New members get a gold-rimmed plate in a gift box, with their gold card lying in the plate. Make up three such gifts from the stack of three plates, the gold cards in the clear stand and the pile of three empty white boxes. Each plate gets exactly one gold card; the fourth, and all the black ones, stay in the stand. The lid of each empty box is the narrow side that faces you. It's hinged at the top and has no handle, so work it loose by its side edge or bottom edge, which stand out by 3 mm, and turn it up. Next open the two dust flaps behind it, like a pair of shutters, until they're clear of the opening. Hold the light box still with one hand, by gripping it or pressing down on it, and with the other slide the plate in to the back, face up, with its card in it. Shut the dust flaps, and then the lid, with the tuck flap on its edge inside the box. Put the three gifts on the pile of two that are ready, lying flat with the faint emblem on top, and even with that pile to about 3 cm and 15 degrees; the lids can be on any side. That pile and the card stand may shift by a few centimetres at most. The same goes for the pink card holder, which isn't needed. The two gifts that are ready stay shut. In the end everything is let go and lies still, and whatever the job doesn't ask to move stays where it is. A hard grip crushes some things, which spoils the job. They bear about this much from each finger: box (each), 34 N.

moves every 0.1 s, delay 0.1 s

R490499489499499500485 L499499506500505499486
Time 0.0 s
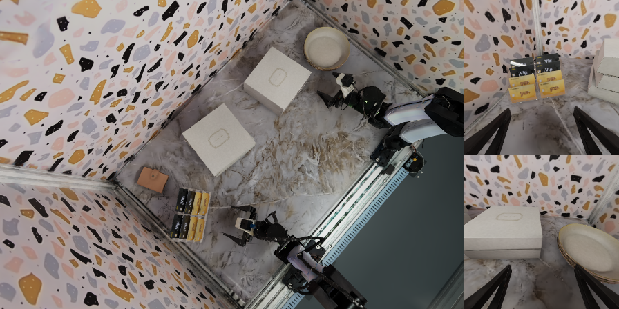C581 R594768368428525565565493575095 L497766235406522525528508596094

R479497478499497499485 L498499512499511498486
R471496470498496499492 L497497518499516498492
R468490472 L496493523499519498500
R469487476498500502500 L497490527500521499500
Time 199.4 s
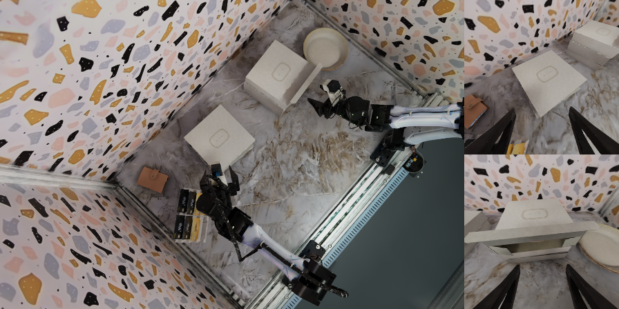C581 R582757354433542561567501574069 L489747279486554583599499517079

R510505492497484494500
R509507491498484494500
R510506494498486495500
R510502494498487497500
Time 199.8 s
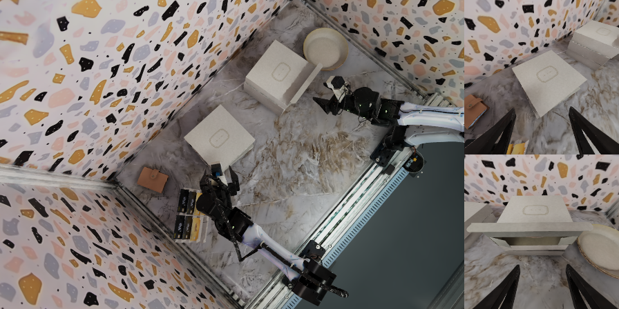C581 R585756355429546553560500580069 L489747279486554583599499517079

R509502494498488497500
R508501494498488498500
R508500495499488498500
R505499494499490499500
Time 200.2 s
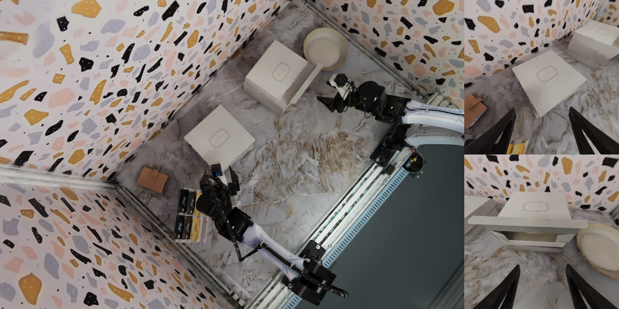C581 R588757355427549547554500584069 L489747279486554583599499517079

R502498493500492500500
R499497493500493501500
R499496495501494502500
R499495496501495502500
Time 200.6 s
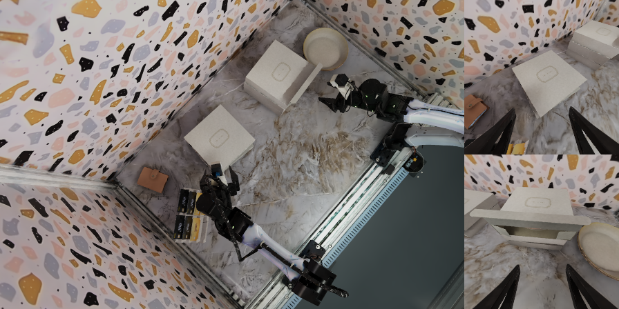C581 R588757354426551544551500586069 L489747279486554583599499517079

R499495497501496502500
R499496497501497502500
R500498498
hold
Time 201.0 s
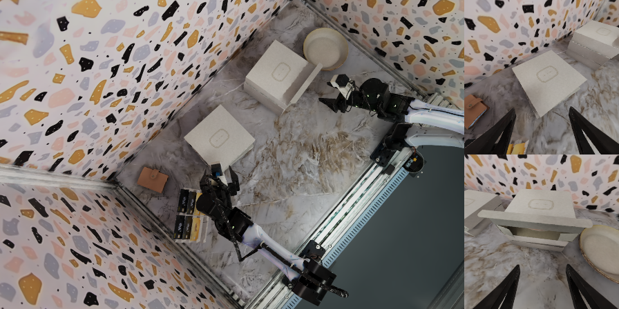C581 R588756354424550542548500588069 L489747279486554583599499517079

hold
hold
hold
hold
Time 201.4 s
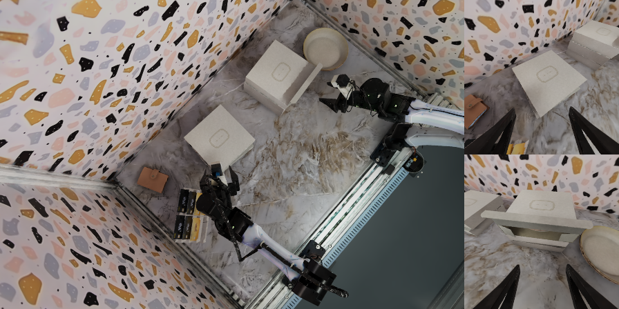C581 R588756353424550541548500588069 L489747279486554583599499517079

hold
hold
hold
hold
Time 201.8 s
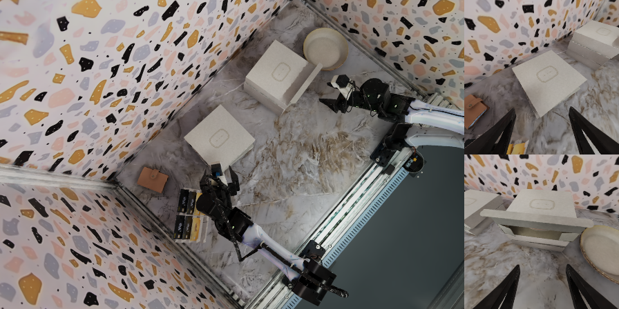C581 R588756353423549541548500588069 L489747279486554583599499517079

hold
hold
hold
R497492500504502506460
R493484499508504512460
